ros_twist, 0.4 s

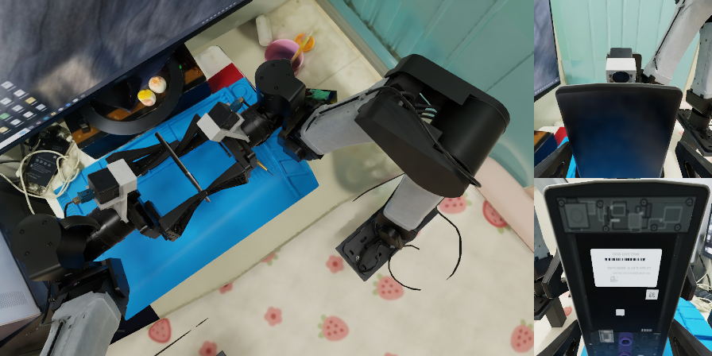R 291 -21 332, 0 100 0, 100 0 -3, 79. L 288 -4 373, -2 -100 0, -100 2 3, 95. Camera 97 -11 868, 20 -17 -97, -65 -76 0

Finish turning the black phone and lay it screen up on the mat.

right_twist: {linear: {x: 0.000, y: 0.000, z: 0.000}, angular: {x: 0.00, y: 0.00, z: 0.00}}
right_gripper: {position: 0.065}
left_twist: {linear: {x: 0.000, y: 0.000, z: 0.000}, angular: {x: 0.00, y: 0.00, z: 0.00}}
left_gripper: {position: 0.095}
